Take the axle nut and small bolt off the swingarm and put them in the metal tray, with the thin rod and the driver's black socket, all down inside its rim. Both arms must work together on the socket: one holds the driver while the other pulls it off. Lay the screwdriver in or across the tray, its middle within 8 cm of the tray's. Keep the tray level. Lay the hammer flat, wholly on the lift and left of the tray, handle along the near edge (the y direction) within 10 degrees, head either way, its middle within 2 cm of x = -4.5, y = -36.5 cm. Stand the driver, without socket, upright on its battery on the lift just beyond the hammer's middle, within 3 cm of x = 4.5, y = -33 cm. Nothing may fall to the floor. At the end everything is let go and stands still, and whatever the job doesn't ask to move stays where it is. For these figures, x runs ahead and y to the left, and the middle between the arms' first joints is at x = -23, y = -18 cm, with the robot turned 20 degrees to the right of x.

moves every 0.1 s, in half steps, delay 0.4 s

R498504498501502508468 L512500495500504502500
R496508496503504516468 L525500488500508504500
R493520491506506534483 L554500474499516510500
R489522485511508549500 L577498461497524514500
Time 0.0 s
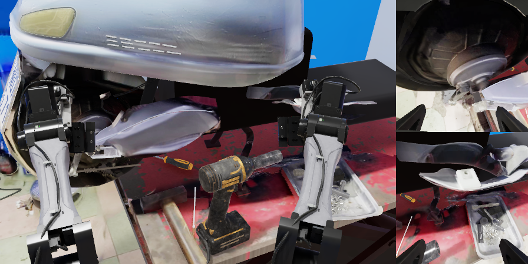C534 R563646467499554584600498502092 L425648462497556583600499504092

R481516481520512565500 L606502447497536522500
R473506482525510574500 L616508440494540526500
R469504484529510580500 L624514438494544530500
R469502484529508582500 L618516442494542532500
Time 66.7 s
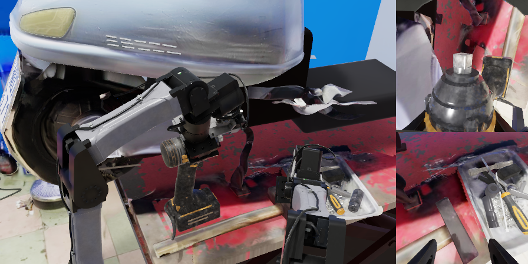C534 R566696468510564576599500487065 L500651456498583556539552424066

L488460505514494495490
L488462505512494495490
L488462505512494495490
L490462503512494495490
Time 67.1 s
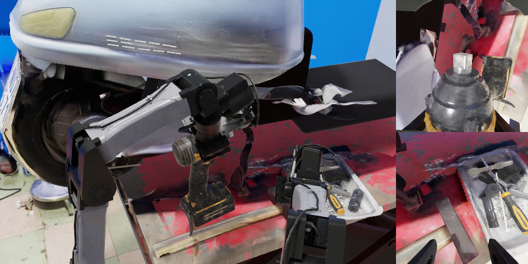C534 R566696468510564576599500487065 L505651458501581559544553427066

L490468503510496495490
L492480501506496496490
L494488500
L494490498
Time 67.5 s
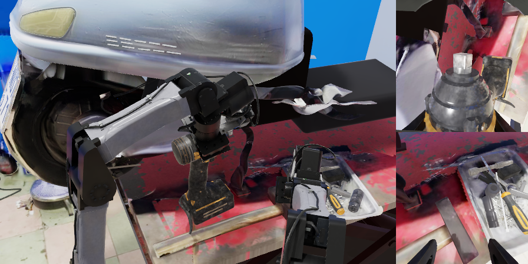C534 R566696468510565576599500487065 L505650459500580561545554429066

L496490498
L498492500
L498492500
L498494500
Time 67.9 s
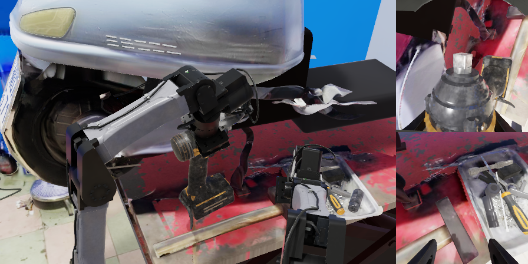C534 R566696468510565576599500487065 L504647459500578563546556431066

L498494500
L498494500
L498494500
L498494500
L498494500
L498494500
L498494500
L498494500
L498494500
L500502506
L503510514500502502490
L505520522
L510530529498502506490
L514538535496504506490
L517546541493504508490
L521556544491504509490
L527566542489506511490
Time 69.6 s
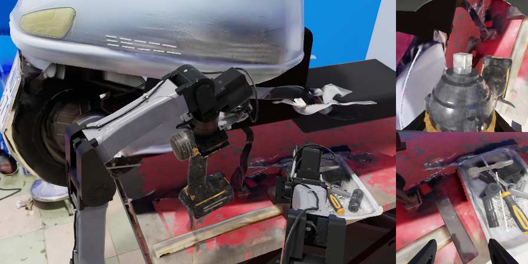C534 R566696468510565576599500487065 L504647459500578563546556431066

L535576540487508511490
L541584541487508513490
L545592541485508513490
L545596539483506513490
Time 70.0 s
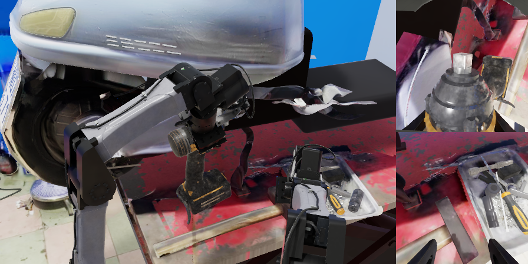C534 R566696468510565576599500487065 L502646463499577564547557432066

L542598537483506511490
L538598535483506511490
L532596530483506513490
L530598530481506515490
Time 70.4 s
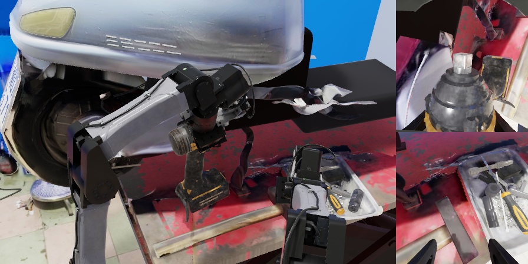C534 R566696468510565576599500487065 L503648466498577564545557432066

L528600528481506515490
L526600526481506515490
L525596520481506513490
L525594518481506513490
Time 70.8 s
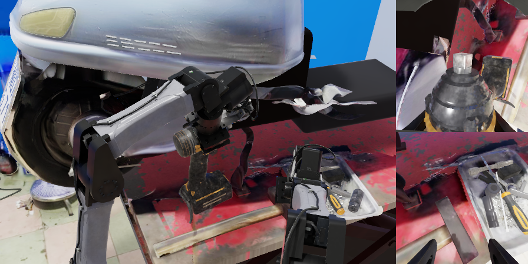C534 R566696468510565576599500487065 L505652468498578563545557431066

L523594516481506513490
L523596516481504515490
L521598515481504515490
L519598515479504515490
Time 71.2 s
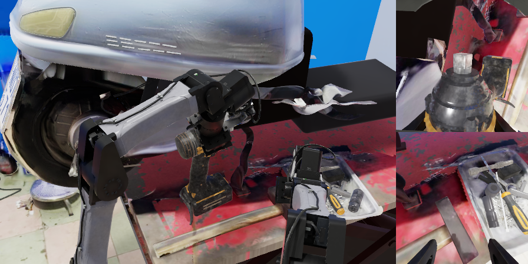C534 R566696468510565576599500487065 L506655470497579561544556430066

L517594513481506515490
L515588511481506513490
L513584511481504513490
L511582509481504513490
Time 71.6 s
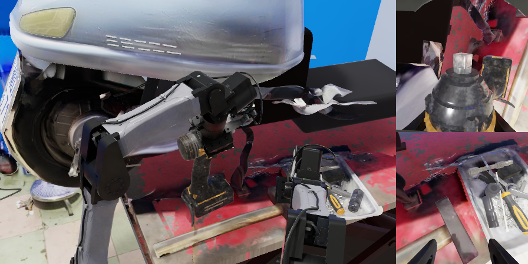C534 R566696468510565576599500487065 L507657471496579561543556429066

L511580509481504513490
L511580509481504513490
L512576507483504513490
L508560501485506511490
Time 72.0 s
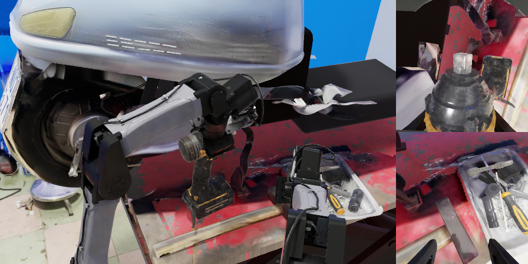C534 R566696468510565576599500487065 L508658471496580560543556429066

L502532494489504507490
L495512488492502505490
L493512487494500504490
L493512487494500504490
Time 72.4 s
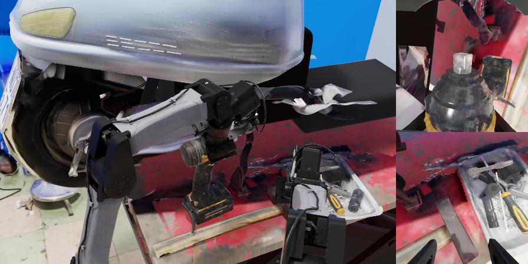C534 R566696468510565576599500487065 L510665473494582557541554427066

L493512487494500504490
L493512489494500504490
L493512489494500504490
L493512489494502504490
L493512489494502504490
L495512490494500504490
L495512490494500504490
L495512490494500504490
L491504491494500504490
L487496491494500504490
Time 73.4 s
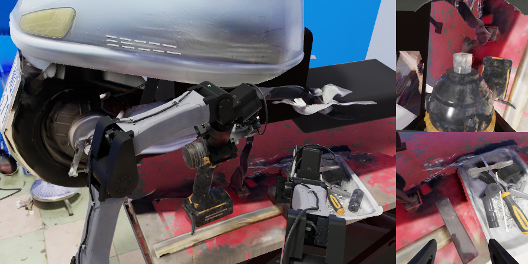C534 R566696468510565576599500487065 L510666474494582557540554426066

L485492491494500504490
L481488491494500504490
L479492491494500504490
L477496490494500504490
L477500490494500504490
L479504489494502506490
L481504489494502506490
L483504491494502506490
L483504491493502508490
L483504491493502508490
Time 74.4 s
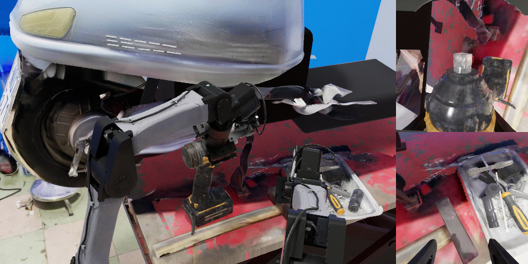C534 R566696468510565576599500487065 L510666474495582557541554426066

L483504491493502508490
L483504491493502508490
L483504491493502508490
L485504491493502508490
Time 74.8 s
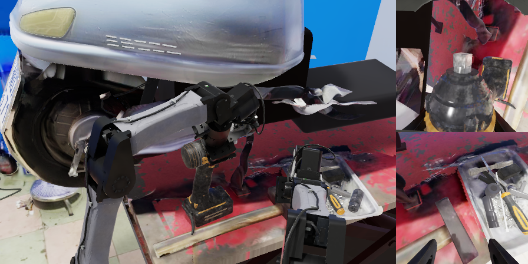C534 R566696468510565576599500487065 L509666474495582557541554426066

L485504489493502508490
L489504491496502506490
L489504491496502506490
L489504491496502506490
L489502491496502506490
L489502491496502506490
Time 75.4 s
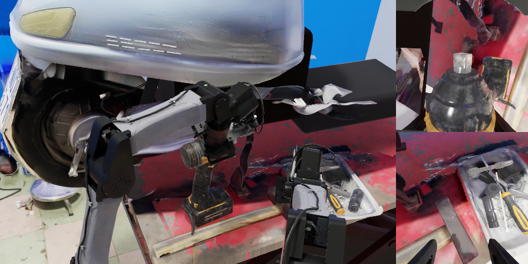C534 R566696468510565576599500487065 L509666474495582557541553426066

L489502491496502506490
L489502491496500506490
L491502491496500506490
L491502491498500506490
L491502491498500506490
L491504491498500506490
L492504493
L498504498
L504504502
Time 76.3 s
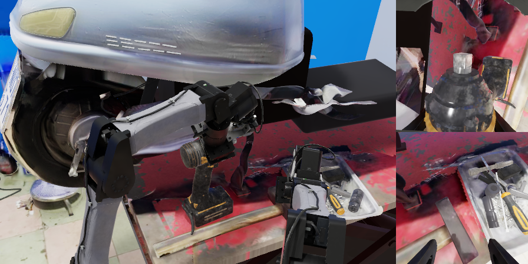C534 R566696468510565576599500487065 L509666474496583556541553426066

L504504504
L504504504
L504504504
L504504504
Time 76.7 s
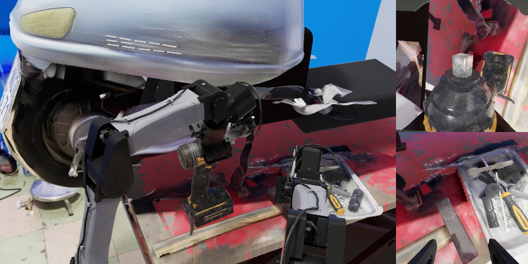C534 R566696468510565576599500487065 L507666472494583555539553425066

L504504506
L504504506
L504504506
L504504504
L504494504
L504484502
L504474500
L504466498
L500460496
L498454494504498500490
L500452494506498498490
L506446500512496495490
L510446507517494491490
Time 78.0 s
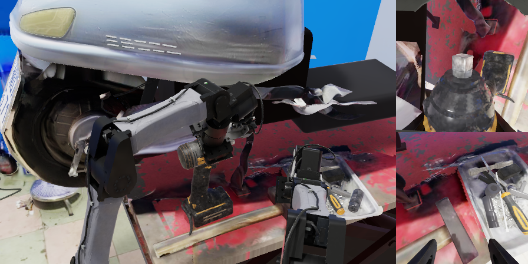C534 R566696468510565576599500487065 L507666472491584553538552424066

L515442509521494487490
L517442511521496485490
L517442513521496485490
L519442517521498483490
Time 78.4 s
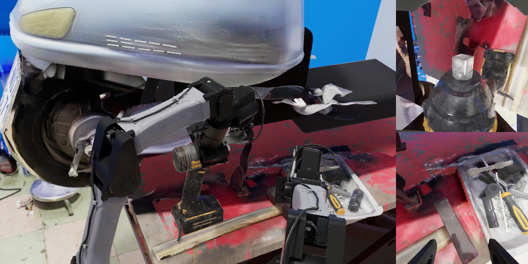C534 R566696468510565576599500487065 L503667469484587547534550420066

L521442517521498483490
L523442520523498482490
L525442520523498482490
L525442520523498482490
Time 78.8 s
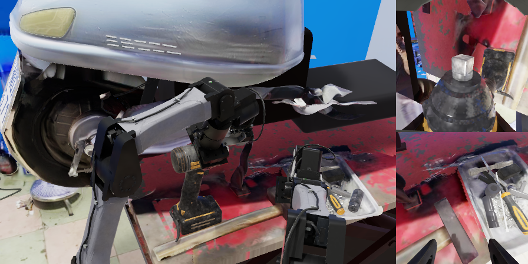C534 R566696468510565576599500487065 L503667468482586547534550420066

L525446522521498481490
L522456524521496481490
L518470527519496483490
L514480525517496487490
